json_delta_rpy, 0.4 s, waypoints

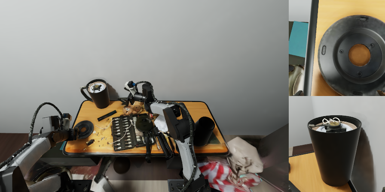R 492 66 174, 33 94 -10, 94 -33 -1, 93. L 274 356 63, 54 2 -84, 5 -100 1, 74. Camera -73 -58 803, 66 -2 -75, -1 -100 2

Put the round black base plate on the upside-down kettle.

{"right": {"position": {"x": 0.0, "y": -0.2, "z": -0.7}, "rotation": {"roll": -0.3, "pitch": 0.5, "yaw": -0.2}}, "left": {"position": {"x": 26.7, "y": 4.7, "z": -15.1}, "rotation": {"roll": 0.0, "pitch": 0.0, "yaw": -0.2}}}
